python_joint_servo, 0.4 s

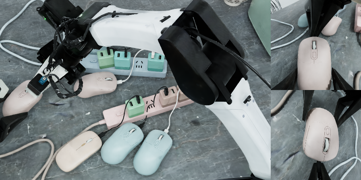R joints 48 136 107 -33 -31 -90, 307 169 63, -11 64 -76, 58 66 48, 5. L joints 19 79 12 12 55 57, 249 241 52, 57 -68 -47, -80 -60 -11, 65. Camera -119 -12 724, 50 -4 -87, -9 -100 0
right.servo_j([0.835, 2.367, 1.867, -0.571, -0.533, -1.575])
right.gripper.move(0.005)
left.servo_j([0.323, 1.383, 0.205, 0.206, 0.968, 0.995])
left.gripper.move(0.065)

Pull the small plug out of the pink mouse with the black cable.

right.servo_j([0.797, 2.351, 1.856, -0.612, -0.493, -1.604])
right.gripper.move(0.000)
left.servo_j([0.374, 1.397, 0.194, 0.141, 0.945, 1.062])
left.gripper.move(0.024)
